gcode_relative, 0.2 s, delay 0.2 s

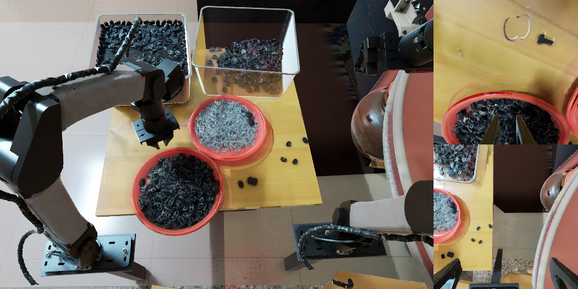R 271 -348 314, 46 -1 -89, 0 -100 1, 93. L 259 132 73, -3 2 -100, 41 -91 -3, 20. Camera -121 5 714, 50 -3 -87, -6 -100 0

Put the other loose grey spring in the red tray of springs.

T2 G91 G1 X5.7 Y17.7 Z-10.9 A0.1 B0.0 C4.1 S20.4
